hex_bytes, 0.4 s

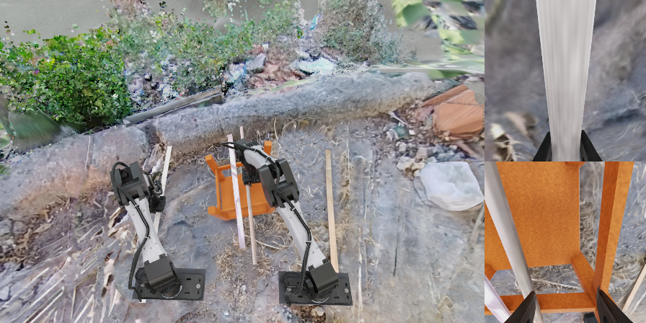R 42 1137 571, 20 98 -4, 98 -20 3, 56. L -421 1270 496, 3 100 -7, 100 -3 1, 24. Camera 1330, -2 86 52, 100 2 0

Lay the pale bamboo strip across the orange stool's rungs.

810A6785388380685A6519A382666E77F8277D3FFF
